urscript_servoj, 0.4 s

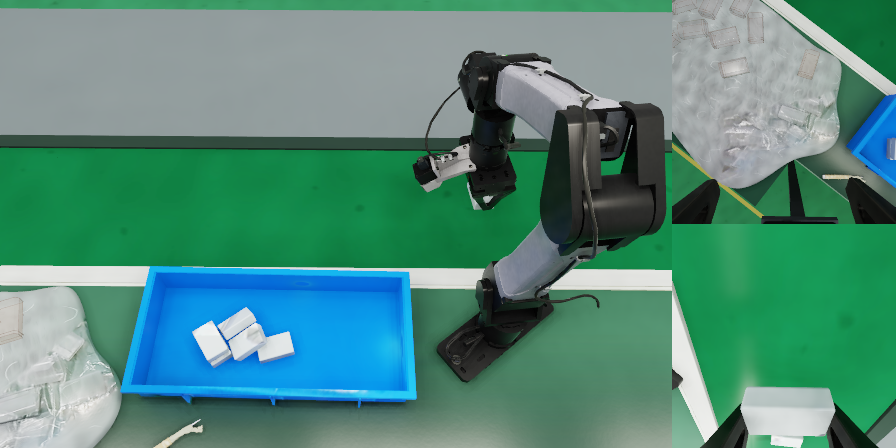R joints -30 82 55 -66 8 -89, 178 -434 74, -11 -8 -99, 85 -52 -5, 54. L joints 12 77 98 -85 6 10, 275 354 295, 44 0 -90, 1 -100 0, 92. Camera -88 72 800, 42 -32 -85, -60 -80 0
servoj([-0.5284, 1.4238, 0.9616, -1.1492, 0.1377, -1.5509]) # right
rq_move(105) # right
servoj([0.2142, 1.3486, 1.7181, -1.4791, 0.1038, 0.1806]) # left
rq_move(0) # left

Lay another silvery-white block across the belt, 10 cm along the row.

servoj([-0.9022, 1.5276, 0.8958, -0.8758, 0.1518, -1.8204]) # right
rq_move(134) # right
